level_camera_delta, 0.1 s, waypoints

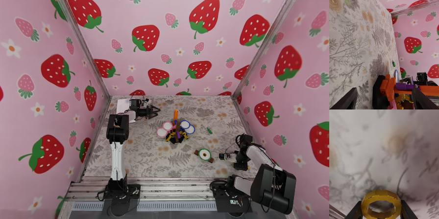R 449 869 257, 16 99 -5, 28 0 96, 49. L -61 803 626, 95 24 20, 28 -94 -21, 77. Camera 886, -1 78 63, 100 1 0

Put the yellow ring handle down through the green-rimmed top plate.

R498481500500500499457 L505473471501500501459
